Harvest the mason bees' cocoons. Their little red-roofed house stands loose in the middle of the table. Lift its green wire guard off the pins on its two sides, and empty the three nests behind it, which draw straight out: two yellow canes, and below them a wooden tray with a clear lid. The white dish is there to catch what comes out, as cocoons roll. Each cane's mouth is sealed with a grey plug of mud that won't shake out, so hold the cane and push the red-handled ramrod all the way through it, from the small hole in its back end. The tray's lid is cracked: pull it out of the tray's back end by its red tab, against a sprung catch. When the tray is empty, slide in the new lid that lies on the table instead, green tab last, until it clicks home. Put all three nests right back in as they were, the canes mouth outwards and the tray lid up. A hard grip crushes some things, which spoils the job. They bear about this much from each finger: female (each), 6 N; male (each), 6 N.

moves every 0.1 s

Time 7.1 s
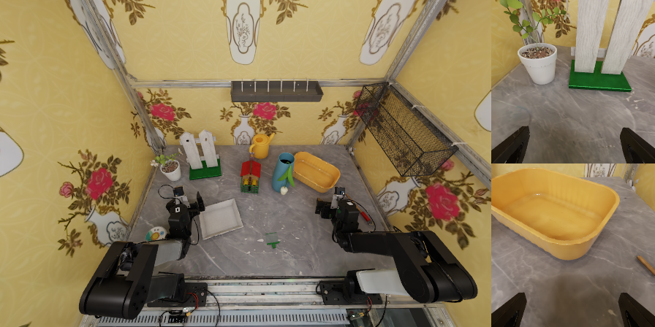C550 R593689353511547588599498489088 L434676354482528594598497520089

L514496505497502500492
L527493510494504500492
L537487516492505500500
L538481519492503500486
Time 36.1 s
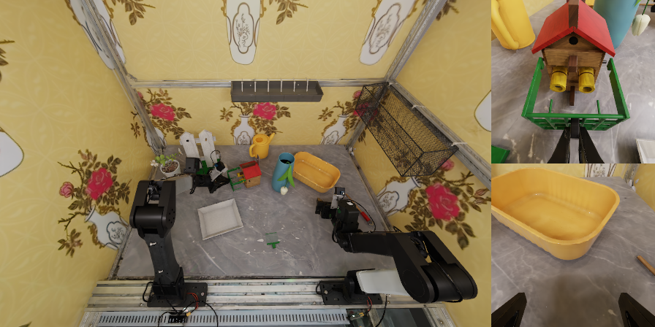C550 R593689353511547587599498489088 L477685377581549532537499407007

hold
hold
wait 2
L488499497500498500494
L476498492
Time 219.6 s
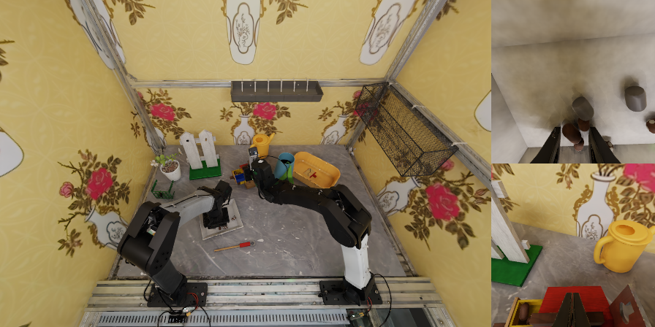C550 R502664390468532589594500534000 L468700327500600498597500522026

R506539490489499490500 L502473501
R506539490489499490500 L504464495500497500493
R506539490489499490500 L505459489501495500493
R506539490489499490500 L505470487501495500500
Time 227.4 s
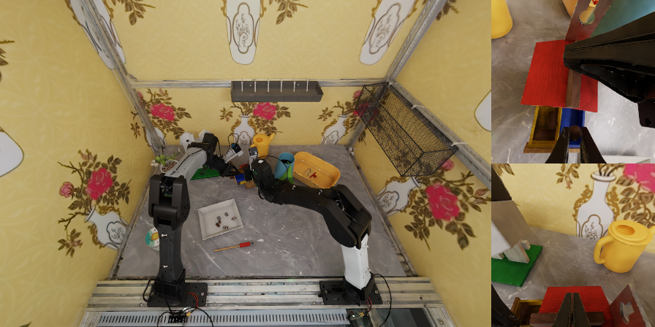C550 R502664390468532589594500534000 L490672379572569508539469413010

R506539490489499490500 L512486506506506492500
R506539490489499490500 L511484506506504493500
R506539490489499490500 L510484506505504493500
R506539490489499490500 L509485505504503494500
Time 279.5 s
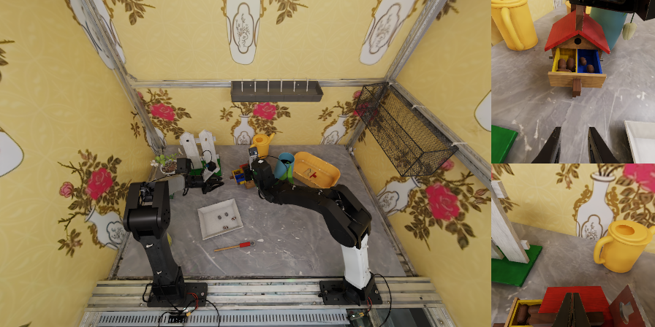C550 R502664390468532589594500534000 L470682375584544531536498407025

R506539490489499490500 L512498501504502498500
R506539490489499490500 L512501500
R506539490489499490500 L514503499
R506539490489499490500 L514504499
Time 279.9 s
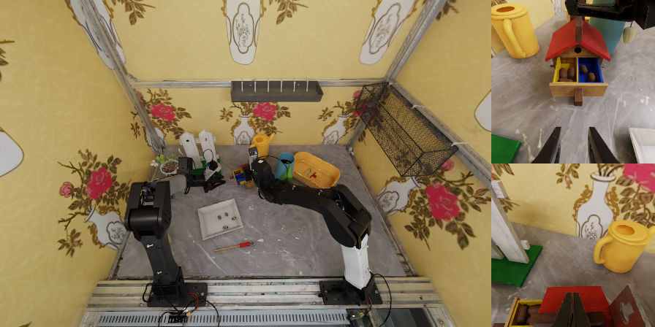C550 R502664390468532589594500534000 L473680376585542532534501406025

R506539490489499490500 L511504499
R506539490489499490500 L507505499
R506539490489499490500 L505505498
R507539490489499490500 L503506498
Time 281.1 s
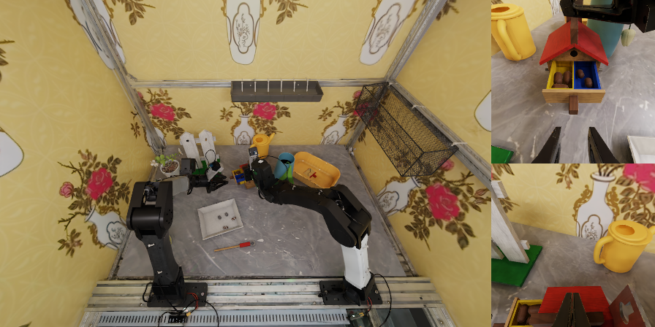C550 R502664390468532589594500534000 L475681376586541531534500406025

R506539490489499490500
R506539490489499490500
R506539490489499490500
R506539490489499490500
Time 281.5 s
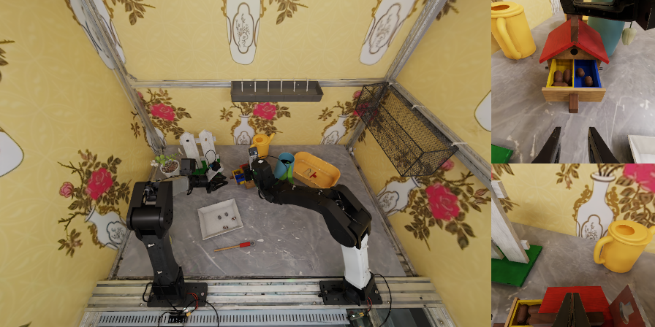C550 R502664390468532589594500534000 L475682376585542531534500406025

R506539490489499490500 L506499503
R506539490489499490500 L512498505
R506539490489499490500 L517497507
R506539490489499490500 L519496509
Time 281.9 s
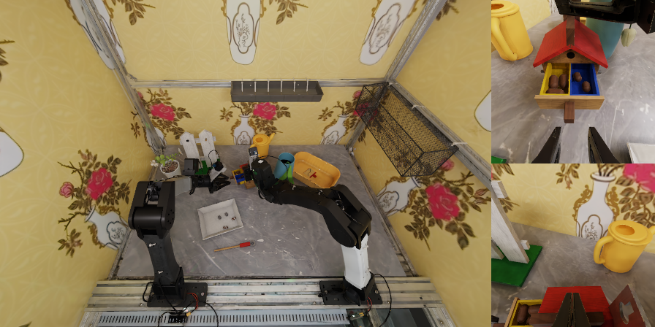C550 R502664390468532589594500534000 L479682376585542530534499406025

R506539490489499490500 L518493511502500500500
R506539490489499490500 L518490512503500499500
R506539490489499490500 L519489513503501499500
R506539490489499490500 L520489513503501499500
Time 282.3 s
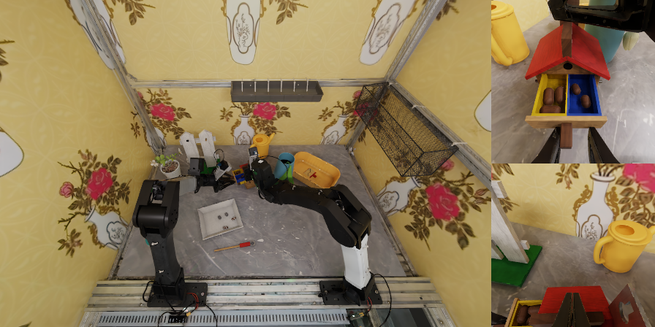C550 R502664390468532589594500533000 L484682377585543530534499406025

R506539490489499490500 L520490513503500499500
R507539490489499490500 L522490514504500499500
R506539490489499490500 L523490514504500499500
R506539490489499490500 L524490515504501499500
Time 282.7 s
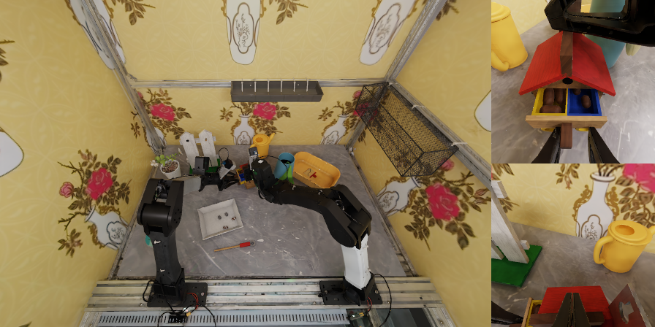C550 R502664390468532589594500533000 L488682379585543530534498406025

R506539490489499490500 L523490514504501499500
R506539490489499490500 L522489513504501499500
R506539490489499490500 L516489511504501499500
R506539490489499490500 L514489509505501499500
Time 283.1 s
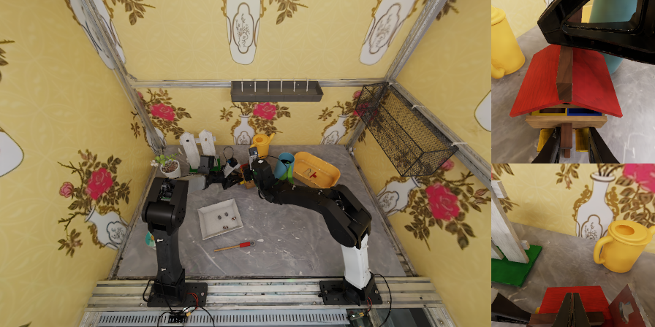C550 R502664390468532589594500533000 L493682381585543530534498406025

R506539490489499490500 L512489508505501499500
R506539490489499490500 L511489508505501499500
R506539490489499490500 L510489508505501499500
R506539490489499490500 L506490507504501499500
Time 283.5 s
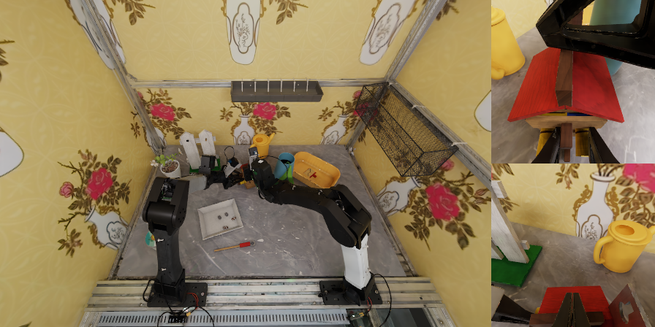C550 R502664390468532589594500533000 L494682381585543530534498406025

R506538490489499490500 L503491508504500499500
R506539490489499490500 L500492508504500500500
R506539490489499490500 L497493508503499500500
R506539490489499490500 L495494508503499500500
R506539490489499490500 L496494508
R507539490489499490500 L498494507
R507539490489499490500 L498494507
R506539490489499490500 L498494506
R506539490489499490500 L498494506
R506539490489499490500 L499494506
R506539490489499490500 L499494506
R506539490489499490500 L499495505
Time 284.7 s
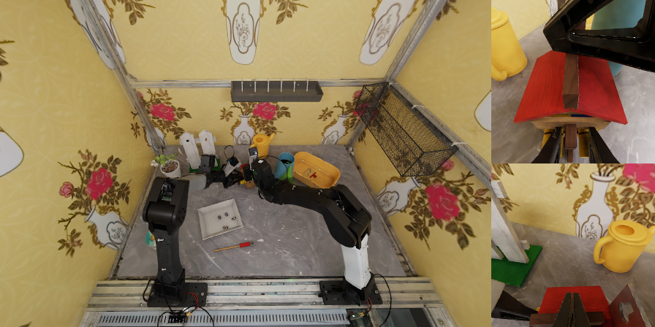C550 R502664390468532589594500533000 L494682382585543531535499406025

R506539490489499490500 L499497503
R506539490489499490500
R506539490489499490500
R506539490489499490500
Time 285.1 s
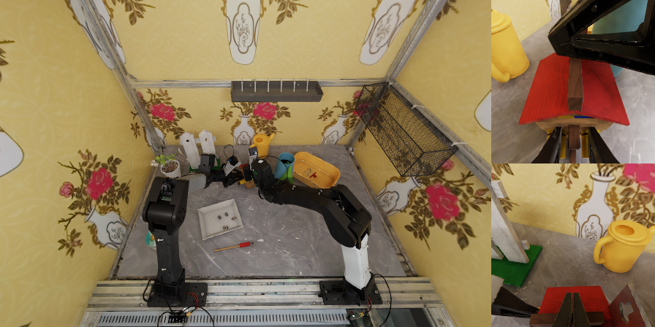C550 R502664390468532589594500533000 L494681383585542531535500406025

R506539490489499490500 L506497499501501499500
R506539490489499490500 L511496499502503499500
R506539490489499490500 L514494499502503499500
R506539490489499490500 L514493500503503498500
R506539490489499490500 L513493499503503498500
R506539490489499490500 L513493499502503498500
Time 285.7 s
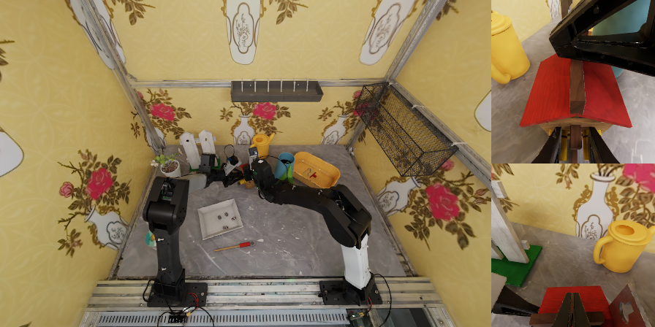C550 R502664390468532589594500533000 L494681383585542531534500406025

R506539490489499490500 L509495499502502499500
R506539490489499490500 L506496499501501499500
R506539490489499490500 L503497499
R506539490489499490500 L501498499500500500500
R507539490489499490500 L498499499
R506539490489499490500 L497500499499499500500
R506539490489499490500
R506539490489498490500 L500500498
R506539490489499490500
R506539490489499490500
R505539489489498490500
R506539490489499490500
R506539490489498490500
R506539489489498490500
R506539489489498490500
R505539489489498490500
R505539489489498490500
R505539489489498490500
R505539489489498490500
R505539489489498490500
R505539489489498490500
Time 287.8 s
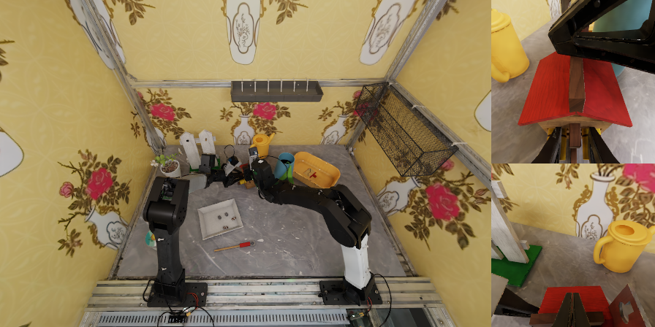C550 R502664390468532589594500533000 L494682383585543531535500406025

R505539489489498490500 L500498499
R505539489489498490500 L500498500
R505539489489498490500 L500498500
R505539489489498490500 L500497500
R506539489489498490500 L500498500
R506539489489498490500 L500498500
R505539489489498490500 L500498500
R505539489489498490500 L500498500
R505539489489498490500 L500498500
R505539489489498490500 L500498500
R505539489489498490500
R505539489489498490500
R505539489489498490500
R505539489489498490500
R504527492492499493500 L486500495
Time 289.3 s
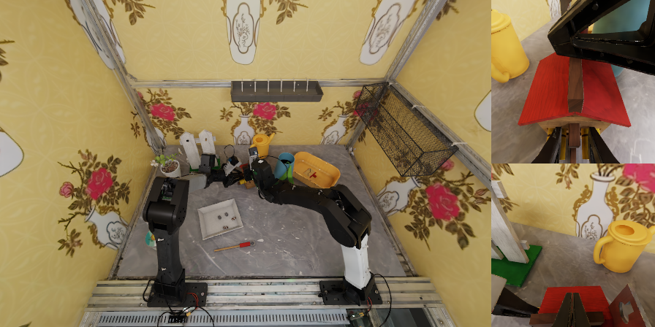C550 R502664390468532589594500533000 L494681383585543531535500406025

R502515495495499496500 L473500490
R501510495496499497500 L462500482501496501500
R500505496498499497500 L459499478501493501500
R500502497498499498500 L462498474502491502500
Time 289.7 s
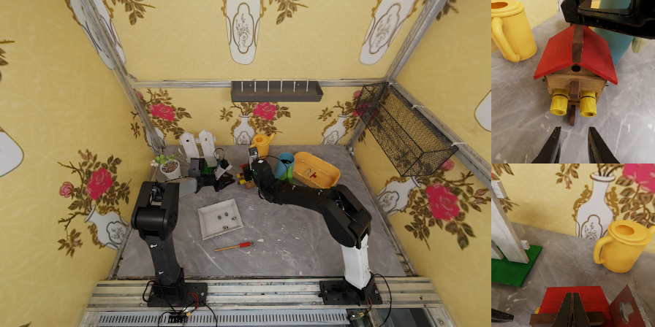C550 R502664390468532589594500533000 L482681377582545536541498409025

R501494491 L465494478503489502500
R503486486 L463492482503487504500
R504479481498499498500 L461492485502485505500
R506477473494498499500 L458493488501483505500
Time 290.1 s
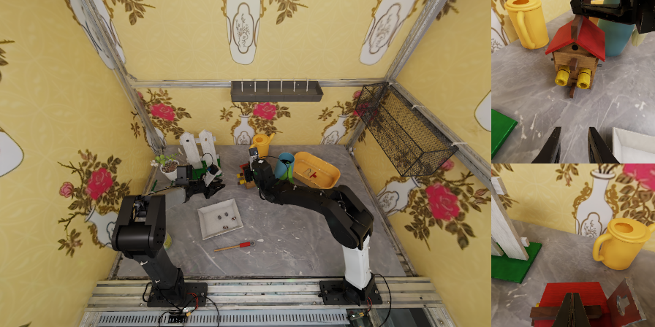C550 R503664388469535588594499534000 L470678369575546547552501415025

R504474468492497501500 L457496488498483504500
R503472466490496504500 L456498487496483504500
R500471468490496508514 L455499488494483503507
R498470469490496511510 L455501486493483503507
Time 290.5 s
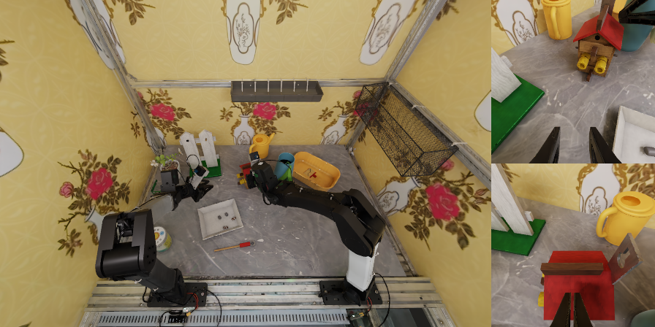C550 R505667379468550580593501537006 L456673365564549559566504425029

R496474469490496512507 L456503486492483502500
R494480468490496512500 L455505486491483502500
R493483467489496512500 L455506486490484501500
R492482468490496512500 L455506487489484501500
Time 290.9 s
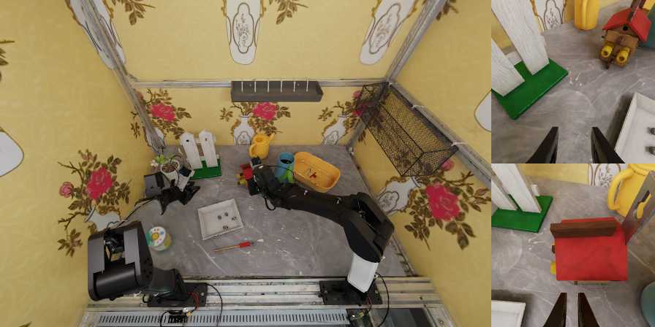C550 R505673369464562570592511538010 L442671362552553567578502438031

R492480469490496512511 L455507487489485500500
R492478470490497513511 L455505489491485500500
R492479470490497513507 L454501492492485501500
R492479469490496513500 L453499495494485501500
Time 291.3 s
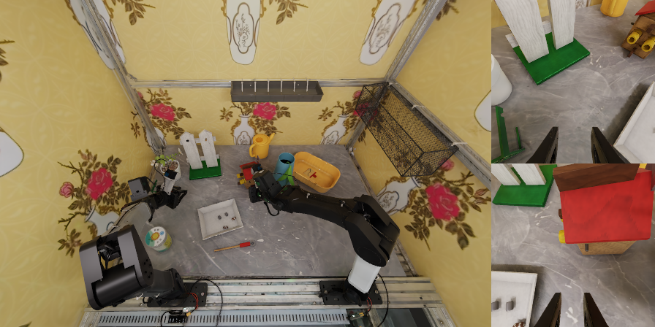C550 R505679359460571557590521537020 L428673357541559570588495453031

R492480469490496513500 L453498497495486502500
R492480469490496513500 L452501497496486501500
R491479469490496513513 L453507497497486501509
R491479469490496513513 L453513497497486500509
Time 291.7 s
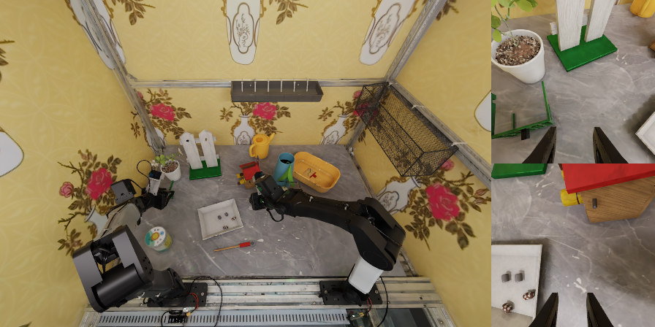C550 R506684349456578544589531534030 L413672355529561574594495467037

R490479470490496514507 L454518498497486500505
R489480469490496514500 L457527499501486500500
R489481469489496514500 L461533500505485501500
R488480472490496513500 L468536499507486501500
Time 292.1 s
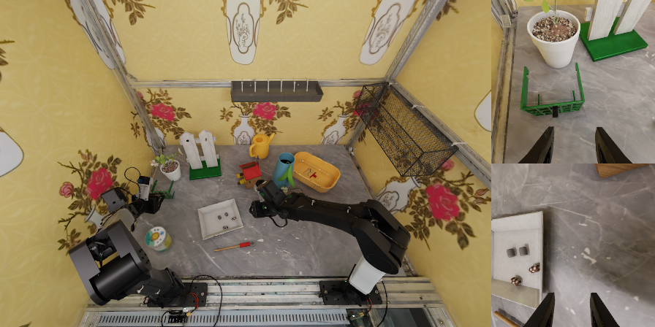C550 R507689339451582529586541530033 L402679353518561577598494481040

R484482476490496513500 L478535502508488501500
R481484480491496513500 L484526507510490503500
R480485483492496512500 L489520509510491504500
R482488486494496511500 L490514509509492504500
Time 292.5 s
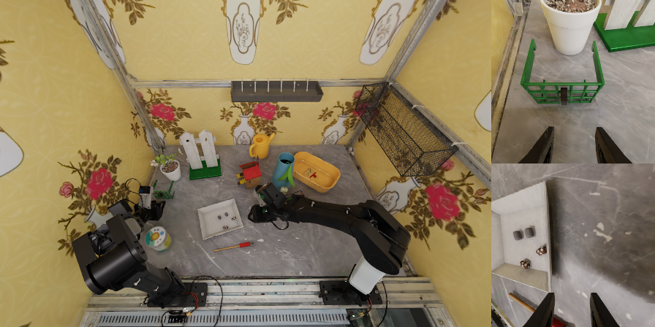C550 R505690332446582517583550525033 L399689351511556582599494491040

R482490493497497509500 L491507509507495504500
R482492498500497508500 L491503508505497503500
R481490502502498508500 L494502507503498503500
R480486505504498508500 L496506504
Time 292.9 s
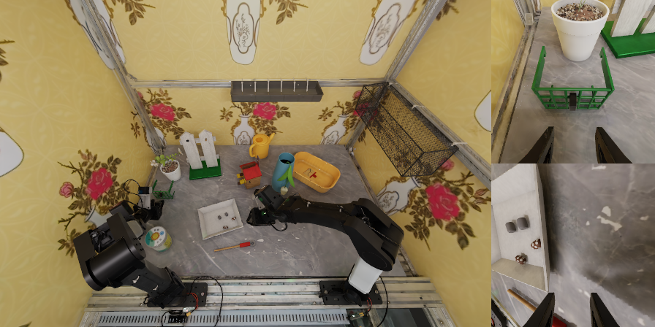C550 R503694329445583511583552523033 L397688353506552585600498493040

R480484507505499508500 L497508502
R479484508506499508500 L499509502
R479483509506499508500 L500509501
R480480509506499508500 L501505500
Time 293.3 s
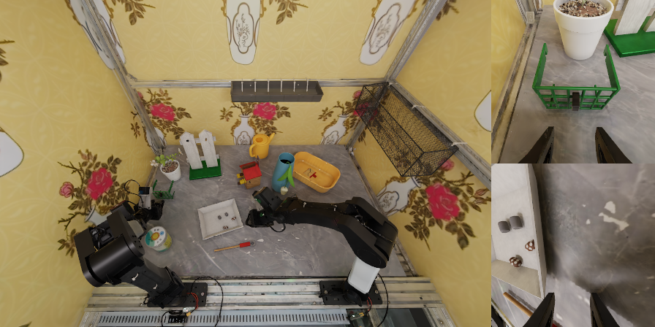C550 R502697329445583509583552522033 L397690353506552585600499494040

R482477510507499508500 L500502500
R482474510507499509500
R482473510507499509500
R483474510507499508500
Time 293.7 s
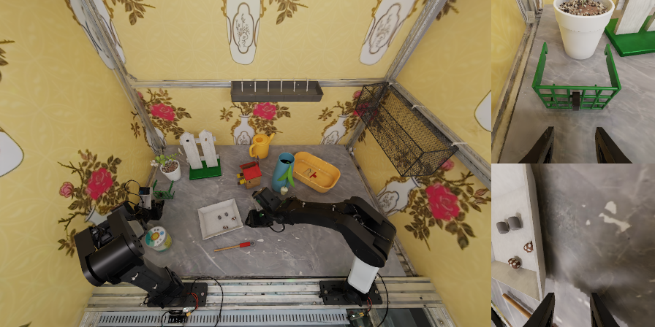C550 R502698329445583509583552522033 L397690353505552585600499495040

R483474509507499508500
R485475509506499508500
R488479507505499506500
R494483505504499504500
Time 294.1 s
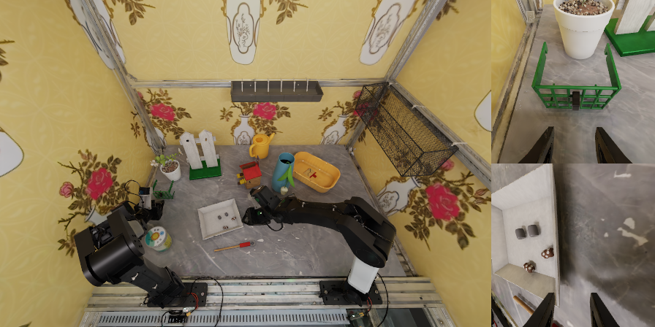C550 R498694331441580512580555525033 L397690353505552585600499495040

R497488502503500503500
R499492501
R500497500
R502502499
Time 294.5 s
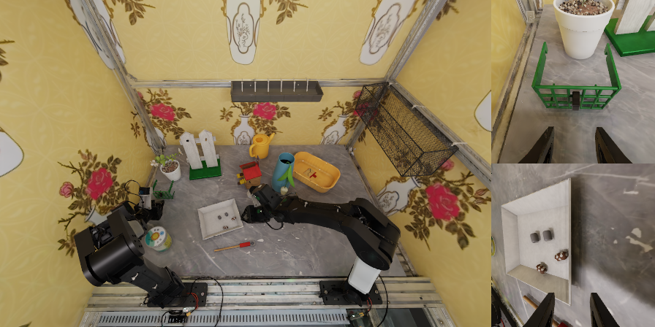C550 R497691332439578515578557526033 L397690353505552585600499495040

R503504498
R503504498
R502504498
R502504498
R502504498
R502504498
R503504498
R502504499
R502502499
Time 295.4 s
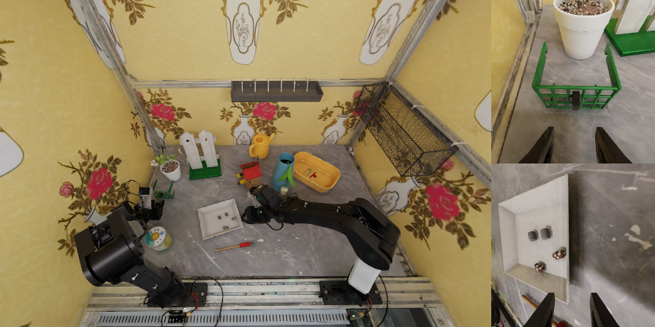C550 R497691331439578514578557526033 L397690353505552585600499495040

hold
hold
R496502499499499500500 L499501505501500500500
R492502499498498502500 L497502509503500501500
R492502499498498502500 L497501514503500502500
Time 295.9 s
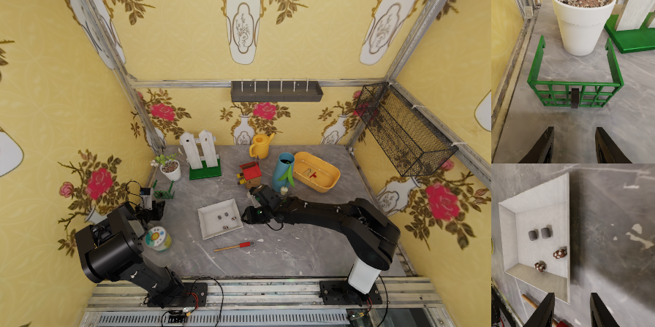C550 R497691331439578513578557526033 L397693353506553584600497494040

R493502500 L497495519504500503500
R490506502 L498489522505500504500
R486510503 L498487523505499504500
R485512504500499501487 L496489517504499503500
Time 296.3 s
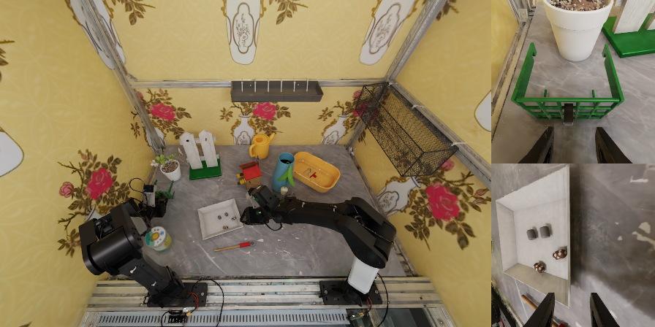C550 R496693330439578511578557526030 L399693358508552585600498492040

R486510504501499501487 L495491511503498502500
R488506506501500502493 L493492507503498502500
R488504507 L494493506503498502500
R488504508 L494492506503498503500
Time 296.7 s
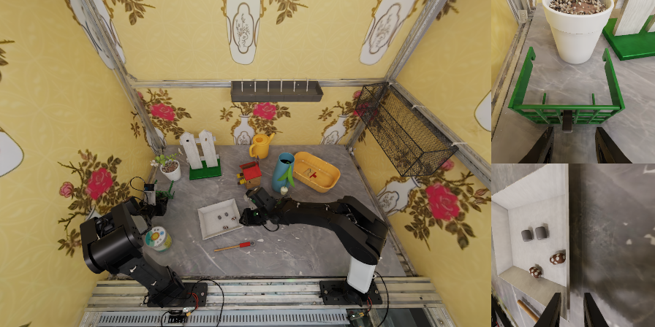C550 R494696330439578511578557526021 L399693359507552585600498493040

R488506507 L494492506503498503500
R488506506 L495493505503499502500
R491504505 L497494504
R493502506 L498496502
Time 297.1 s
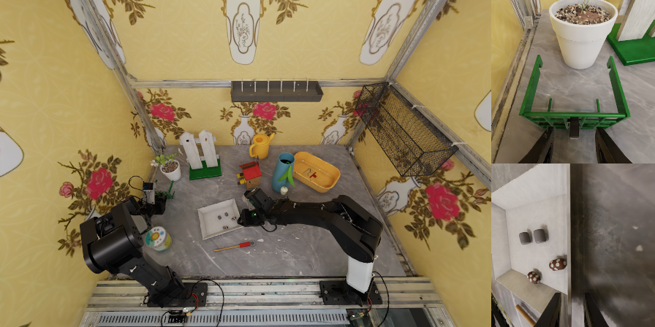C550 R492698330438578510577558526021 L397691360505550586600500494040

R494500506
R495500506
R495501506
R495501506
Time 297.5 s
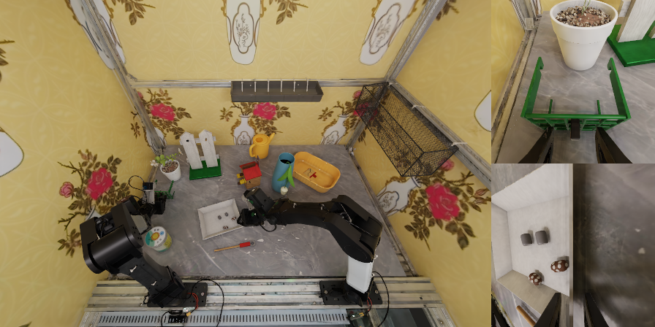C550 R491698331438578511577558526021 L397691361505550587600500494040

R496501505
R498501503
hold
hold
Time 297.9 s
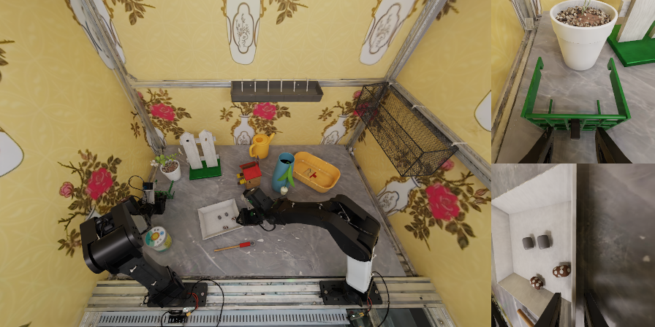C550 R490698331437577511577559526021 L397691361505550587600500494040

hold
hold
R500500500500500500479 L501501500500501500461
R500500500500500500479 L501501500500501500461
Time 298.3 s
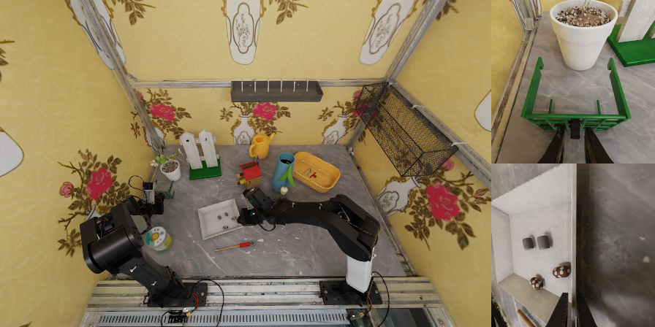C550 R490698332437577511576559526005 L397691361505550587600500494013

R500500500500500500492 L501500500500500500483
R502502499 L501500500500500500494
R502502499 L501500500500500500494
R502502499 L500501500500500500494
R502492499 L500489500
R502482499 L500477500
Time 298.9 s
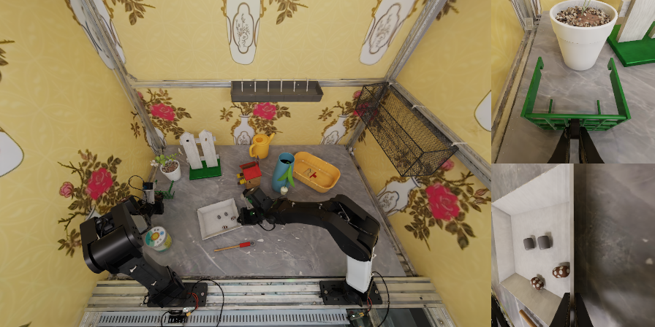C550 R490697332437577511576559526003 L397691361505550586600500494007

R514474495500503499497 L500475492496502499494
R526468491500506499497 L500475483493504499494
R527469491501506500497 L502484482493505499494
R531471489501507503497 L506494472489505498494
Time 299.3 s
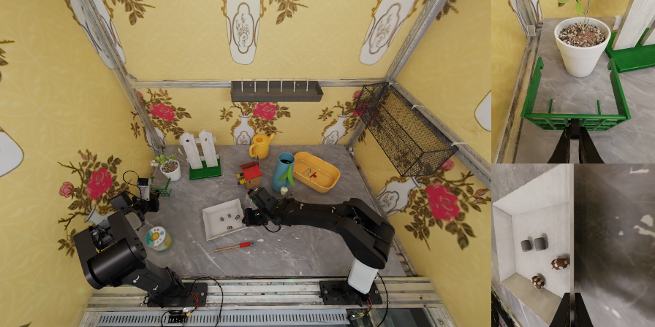C550 R495694329441580513580556523003 L396683359506552585600500492007

R532475489501507504497 L513499466486506496494
R537478486501507504497 L516496463484506496494
R538475489502508505497 L523488464486508498494
R537474490503508506497 L532486464487511498494
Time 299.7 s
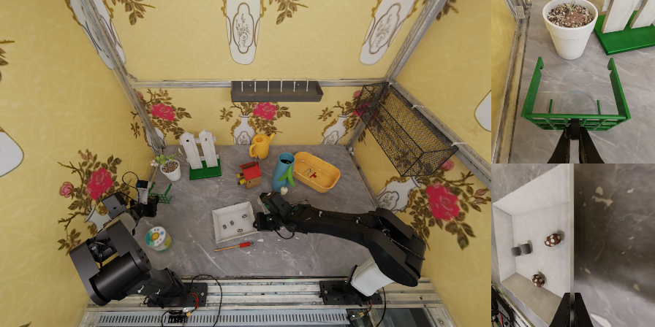C550 R508690323443580517582555517003 L400681350512563577599497487007

R537477489503508506497 L539488463487512497494
R538479488502508505497 L545487471489513497494
R539481488501508504497 L549487478492515497494
R539482488501508504497 L551486484495516498494
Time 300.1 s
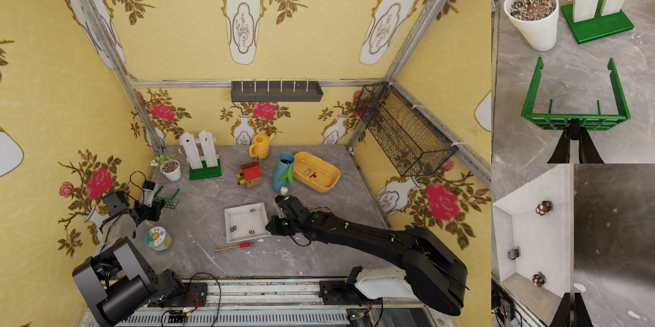C550 R521686319443579523582556512003 L411676343522569569597495475007

R540484488501508504497 L550486491498516498494
R541486486501508504497 L549485497501516498494
R540487485500508503497 L548485502502516498494
R540487485500508503497 L546487506504516498494
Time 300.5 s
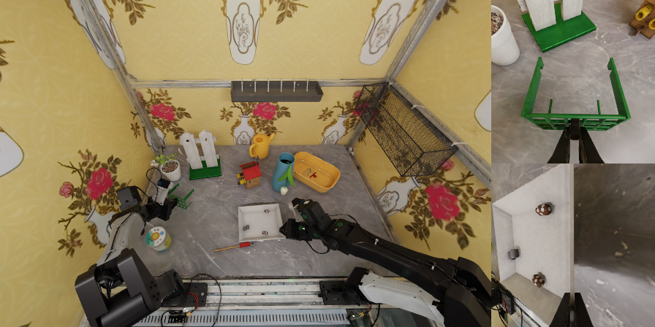C550 R534682315444578529582557505003 L426673343534568565591494458007

R541488485500508503497 L544488510505515498494
R542491485499508502497 L540487513506515498494
R542492483499508502497 L537489518508514498494
R541493482498507502497 L535491521508514498494
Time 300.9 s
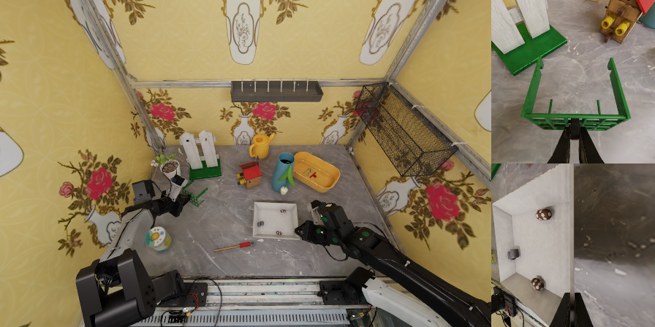C550 R549678313448577537581558495003 L439672347546565561582495443007

R539493481498506502497 L534494522508514497494
R539494482498506502497 L533495524508515497494
R538494482498506502497 L532495526508515497494
R536493484498506503497 L531495527508515497494
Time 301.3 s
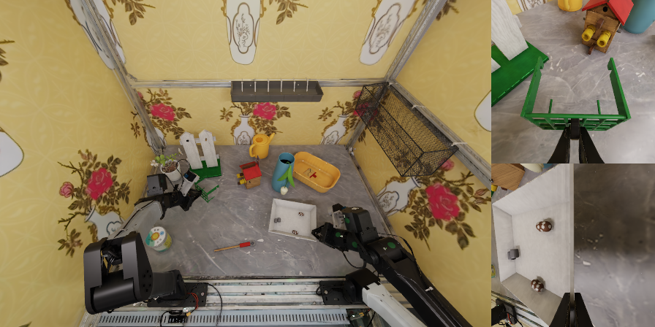C550 R564676311455577544580558481003 L449673354556561556572496431007

R534490487499506503497 L531497527509517497494
R532485491501506504497 L531499528509518497494
R526482495503504504497 L528500525508517497494
R524481503505504504497 L529504525508518497494
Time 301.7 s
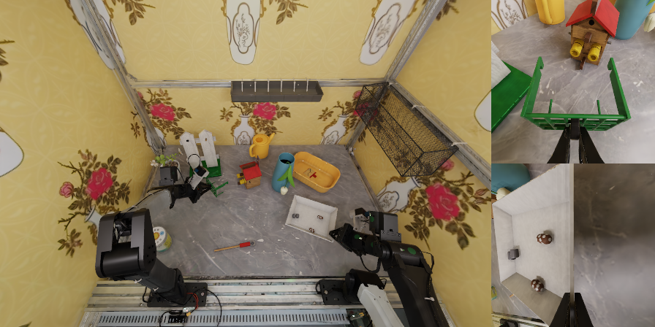C550 R579675310464579550575556465003 L458676363566557548560497420007

R522482509505505504497 L529506525507519497494
R518483512505505505497 L526506523507518497494
R517483522507507504497 L525509521505519497494
R515483531508509504497 L524511519504519497494
